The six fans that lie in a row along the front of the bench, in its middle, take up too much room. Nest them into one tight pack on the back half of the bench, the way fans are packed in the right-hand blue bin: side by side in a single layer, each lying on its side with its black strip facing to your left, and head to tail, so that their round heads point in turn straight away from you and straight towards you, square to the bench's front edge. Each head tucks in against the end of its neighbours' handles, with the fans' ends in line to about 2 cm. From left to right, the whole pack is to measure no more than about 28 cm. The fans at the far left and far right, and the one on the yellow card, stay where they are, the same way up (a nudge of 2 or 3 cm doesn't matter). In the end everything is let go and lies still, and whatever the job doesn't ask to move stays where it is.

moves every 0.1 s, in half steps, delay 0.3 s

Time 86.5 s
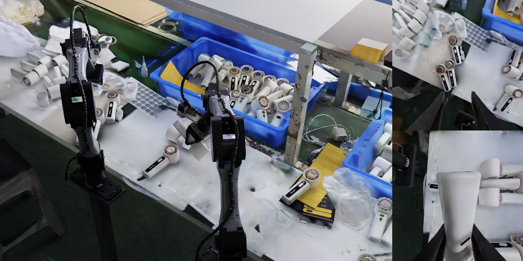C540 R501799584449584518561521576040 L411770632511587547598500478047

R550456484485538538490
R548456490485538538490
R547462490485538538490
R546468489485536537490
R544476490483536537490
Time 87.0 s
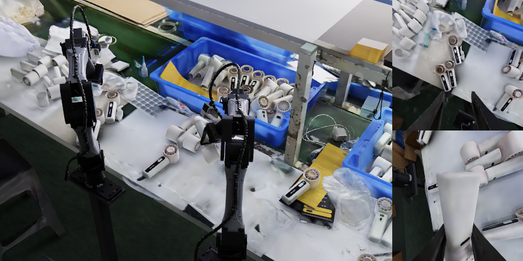C540 R516800583441578522575543550040 L411770632511587547598500478047

R546482493481536538490
R544492494480536541490
R545506496476536543490
R543516497475536544490
R542516499476536543490
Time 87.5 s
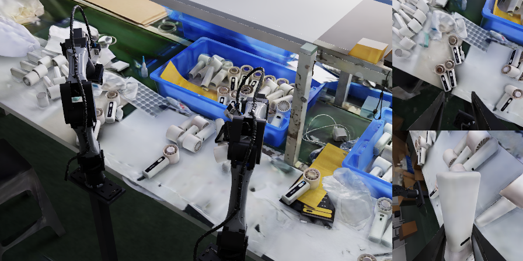C540 R527799583437572528577558526040 L411770632511587547598500478047

R541512502479536544490
R541510507481536543490
R539508507483534542490
R533506508485530538490
R541510511489528537490
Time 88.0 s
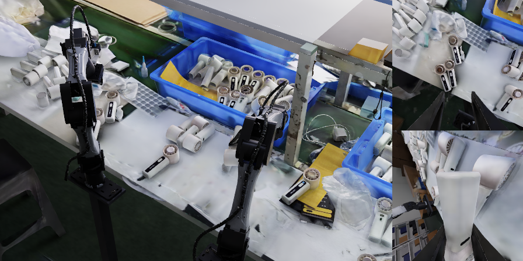C540 R539807583432565532568573495040 L411770632511587547598500478047

R544514512494524529490
R500500500500500500490
R500500500500500500490
R496496500
R498492501
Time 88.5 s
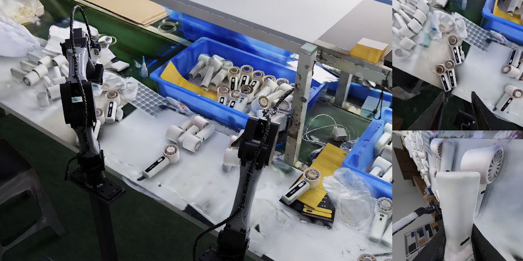C540 R538807582428562532560578482040 L411770632511587547598500478047

R496490502
R495488503506500504490
R495488503506500504490
R494488501506498504490
R495488503506498504490
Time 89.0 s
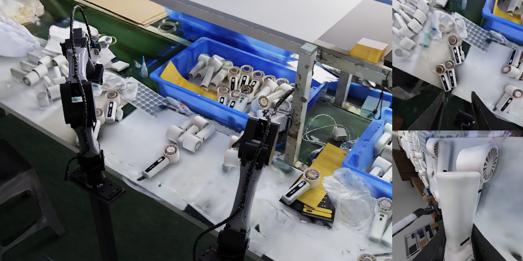C540 R539808582430565531562576480040 L411770632511587547598500478047

R496496487507512514490
R498504468505524524490
R508518467504536531490
R528512489510542533490
R537516522517538525490
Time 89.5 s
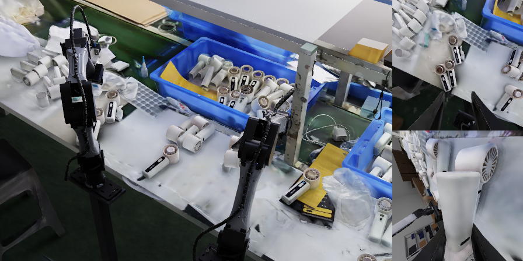C540 R537814577428561533556579474040 L411770632511587547598500478047

R532528538517530521490
R520512537518518514490
R502504539514514511490
R487498537509512509490
R471492545506512508490
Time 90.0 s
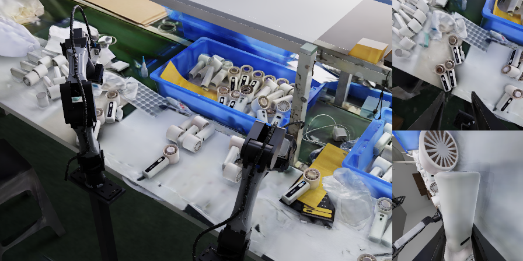C540 R542822577430552549540585466040 L411770632511587547598500478047

R458486552505512506490
R450486553506510504490
R451484555505508502490
R475482544506508499490
R481482543506506499490
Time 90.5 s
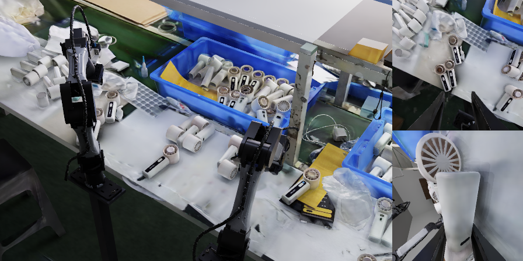C540 R535823583431549553535587464040 L411770632511587547598500478047

R484486541505504497490
R481488543507502496490
R485488538509500496490
R487488537510498497490
R493486537507498496490
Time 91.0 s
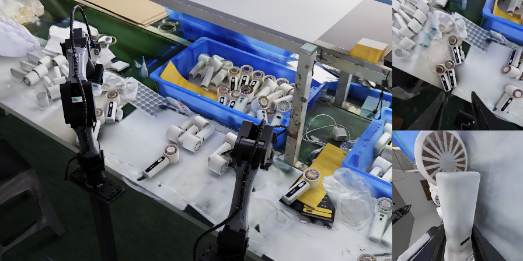C540 R527823588431549553533587463040 L411770632511587547598500478047

R493486537509496496490
R490486534507496496490
R489488528507496496490
R490490525505494497490
R490492525505494497490
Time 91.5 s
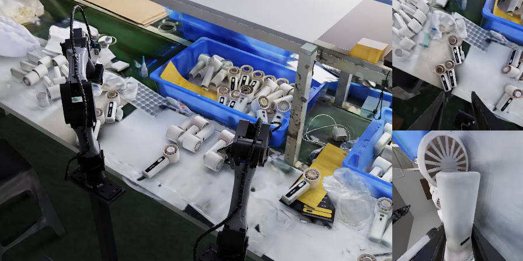C540 R525822592430549552534587465040 L411770632511587547598500478047

R493492521505496497490
R496492515505496497490
R499492512505498497490
R502492513505498497490
R502492513507498496490
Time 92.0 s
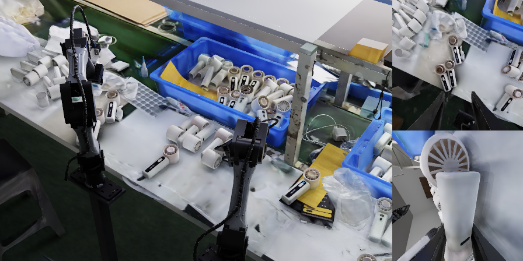C540 R523822594429549551535587465040 L411770632511587547598500478047

R502492513507498496490
R502492513507498496490
R501492511505498497490
R501496506
hold
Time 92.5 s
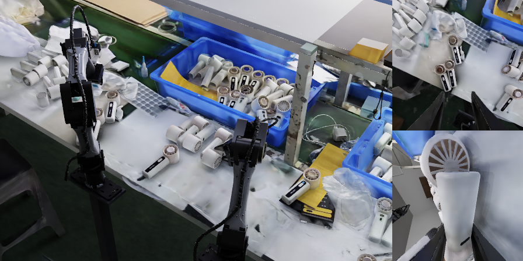C540 R523822595429549551536587466040 L411770632511587547598500478047

hold
hold
R514506511497502499490
R527510523493502499490
R535512534493504499490
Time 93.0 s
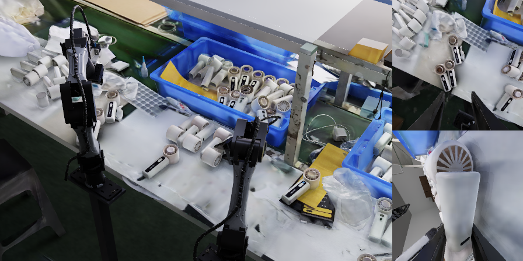C540 R523821596429549551537587468040 L411770632511587547598500478047

R536514533493504499490
R519514524493504499490
R500512518494502501490
R488510512494502501490
R489506510494502501490
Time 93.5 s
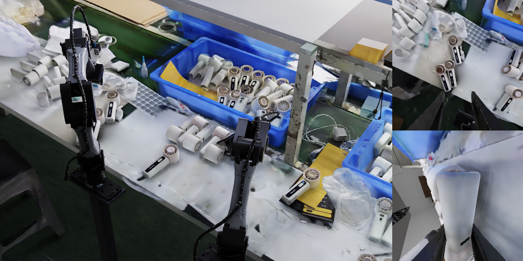C540 R526822603430550551538587468040 L411770632511587547598500478047

R485504510494504501490
R487502509495504503490
R487504511496504502490
R487502515
R488502517
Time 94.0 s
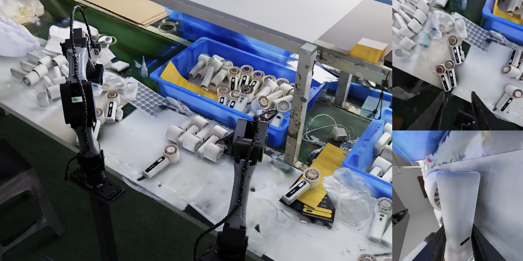C540 R524824605430551550538586466040 L411770632511587547598500478047

R488500517
R494498514
R497496513
R498496510
R498496510
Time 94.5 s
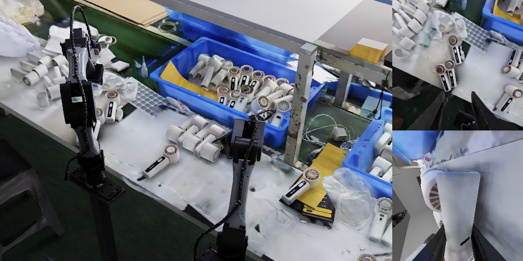C540 R522824606430551550538586465040 L411770632511587547598500478047

R498496510
R498496510
R498496510
R499496507
R501496506
R500496504
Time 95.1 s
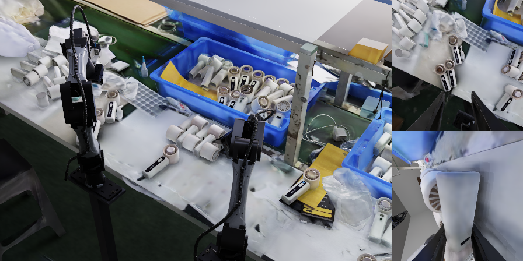C540 R522824606430551550537586465040 L411770632511587547598500478047

R501498502
R501498502
hold
hold
R501498502500500500514 L500500500500500500511
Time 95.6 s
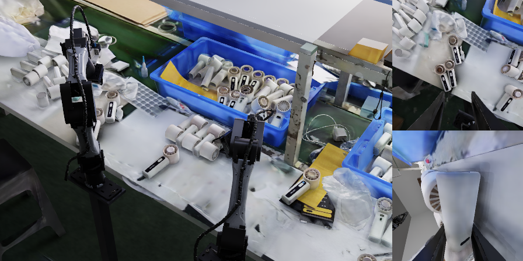C540 R522824607430551550537586464040 L411770632511587547598500478047

R500498500500500500510 L502500499500500500511
R500498500500500500507 L500500500500500500506
R502506495
R501506493
R501506493
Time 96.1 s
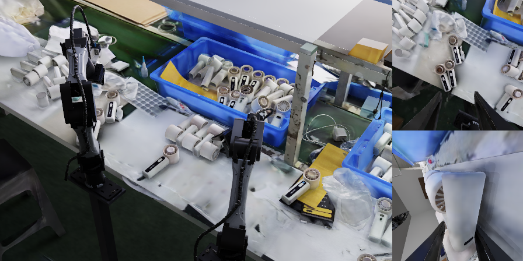C540 R522823608430550551537586466051 L411770632511587547598500478057

R513498485 L521512483502504504500
R523490478 L541526466504508509500
R532482469 L556532450506510513500
R527482469 L534512465510504511500
R532462451494502492500 L527506473512500512500
R528444435493504481500 L532516475513500514500
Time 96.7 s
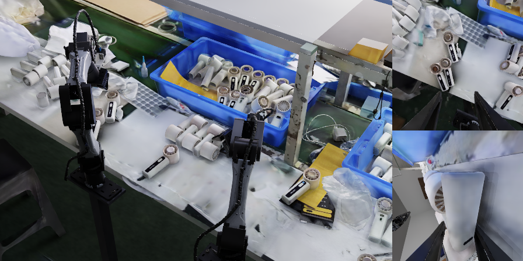C540 R522823608430550551538586466050 L418775627512589544596501471057

R528428421491504473500 L546530462510504515500
R525440438492504475500 L529516472511500513500
R528454435489506474500 L523512478512496512500
R527474420484508472500 L527516478513496514500
R526476403480510468500 L541528466512500514500
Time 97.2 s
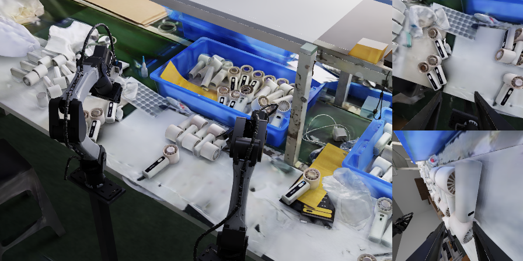C540 R526810600436556553545583467050 L429781617510588547592510462057

R525476419482508473500 L524516477512496512500
R525466423486508471500 L520514481514492511500
R526468416485508469500 L525516479514492511500
R525470401480510468500 L540524467515498513500
R522476418482508473500 L523516480513494509500
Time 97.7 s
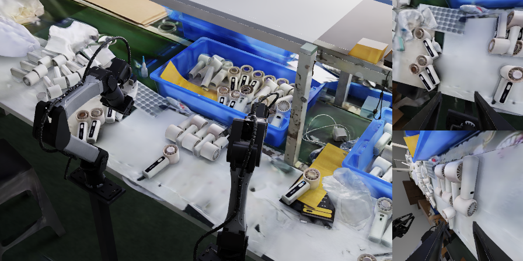C540 R529803591447565554555575463050 L437786611507587549588518456057

R517492440485506483500 L522516480514490511500
R512516456484502490500 L527520478515490513500
R506528462484502495500 L541530466514498515500
R505526464485500496500 L519522480512492512500
R504524467487500495500 L516518483514490511500
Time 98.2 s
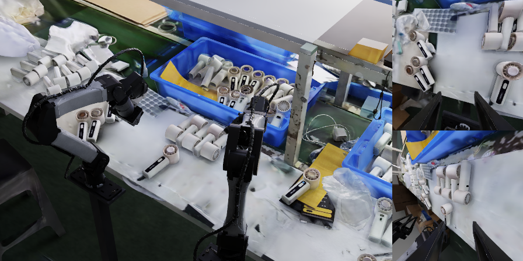C540 R532795583458573555563567459050 L448791603506585553582526449057

R504518471487500497500 L525518479516492510500
R504514476490502498500 L539528465516500514500
R503506483495502498500 L523520480512496512500
R504500489 L523516484515494508500
R503494496 L533514481517496507500
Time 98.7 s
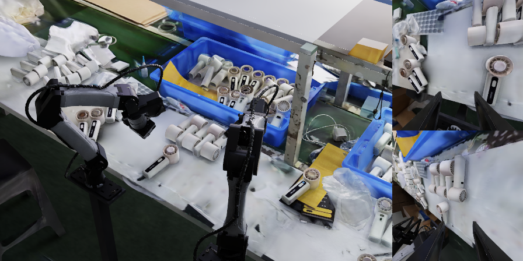C540 R532799579459577550563563455050 L459799593502584555575535444057

R501492502 L546520471516502510500
R500496504 L539510481514500506500
L538498490515498499500
L535492494514498497500
L534494492513502500500
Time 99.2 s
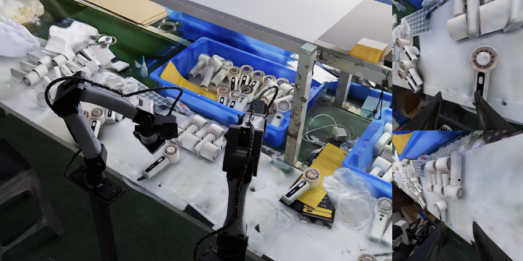C540 R532798578460577550564562455050 L465806586496582557569544442057

L530496494513502503500
L525492497512500501500
L522490500513500500500
L519490502513500500500
L517490503512500501500
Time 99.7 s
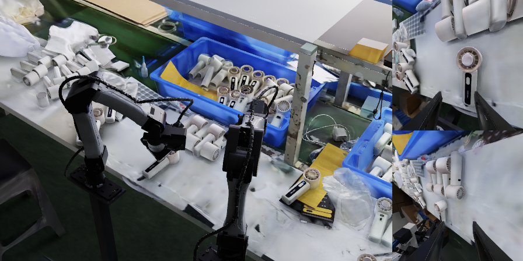C540 R532798578460577550564562455050 L471809582496580559567546442057

L517490503512500501500
L517488503512500501500
L512486505512500501500
L509484509511500499500
L503484512511500499500
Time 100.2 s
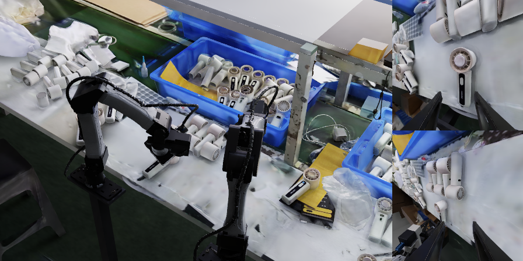C540 R532798578460577550564562455050 L473810580496580560566548442057

L503484512509500500500
L503484512509500500500
L503484512510500502500
L501484511509500500500
L497488508507500501500
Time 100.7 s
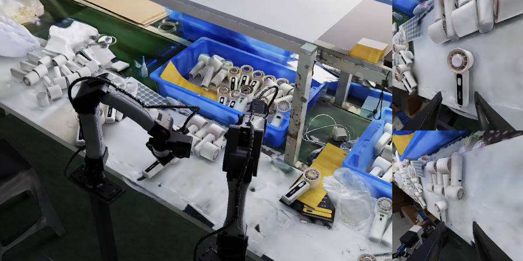C540 R532798578460577550564563455050 L474810580497579561566548442057

L494494505
L495498503
hold
hold
hold
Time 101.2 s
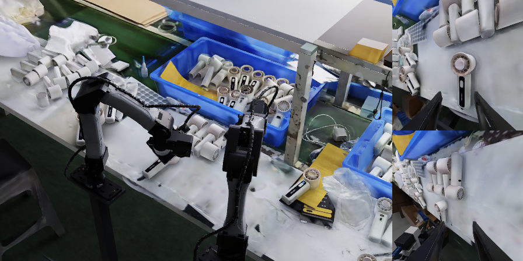C540 R532798578460577550564563455050 L474808581497577564566550444057

hold
L497530504498498501500
L497556508
L496574511
L496576511
L503552510
L507540514
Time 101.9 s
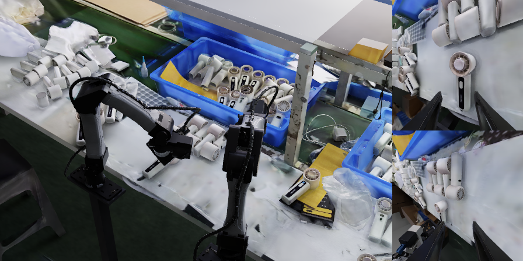C540 R532798579460577550564563455050 L473815582495576564565552444057

L507534519
L502536521
L498534519
L499530516
L499526516
